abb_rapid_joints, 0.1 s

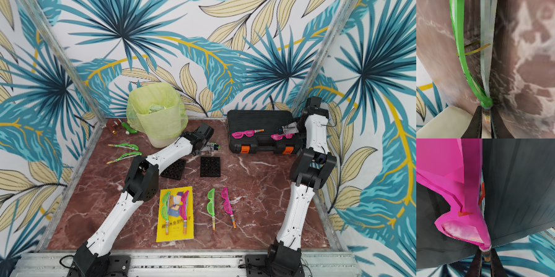R joints -22 148 148 -62 2 -116, 556 -538 99, 39 -21 -89, 92 11 38, 10. L joints -37 155 139 -45 -28 64, 537 -6 17, 60 12 -79, -80 12 -59, 12. Camera -33 -62 793, 62 -2 -79, -1 -100 1
T_ROB_R: MoveAbsJ [-22.2,147.5,147.6,-62.0,2.0,-116.3], vmax, fine, tool0;
T_ROB_R: g_MoveTo 9.9;
T_ROB_L: MoveAbsJ [-36.8,155.0,138.6,-45.2,-27.9,64.4], vmax, fine, tool0;
T_ROB_L: g_MoveTo 12.4;

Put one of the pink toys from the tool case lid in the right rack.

T_ROB_R: MoveAbsJ [-22.2,147.9,148.6,-63.6,2.0,-116.3], vmax, fine, tool0;
T_ROB_R: g_MoveTo 0.0;
T_ROB_L: MoveAbsJ [-36.9,154.7,137.9,-45.2,-28.0,64.4], vmax, fine, tool0;
T_ROB_L: g_MoveTo 12.5;
